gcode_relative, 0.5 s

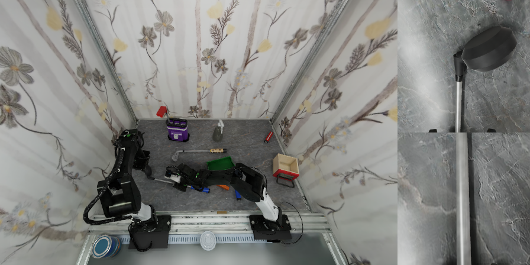R 209 201 20, 14 65 -75, 98 -20 0, 35. L 251 359 148, 0 -1 -100, 98 -20 0, 34. Camera -112 73 897, 63 -2 -78, -1 -100 1

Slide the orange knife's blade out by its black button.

T1 G91 G1 X-2.7 Y-15.4 Z21.9 A-0.5 B-0.6 C0.5 S35.6
T2 G91 G1 X0.0 Y0.0 Z0.0 A0.0 B0.0 C0.0 S34.5
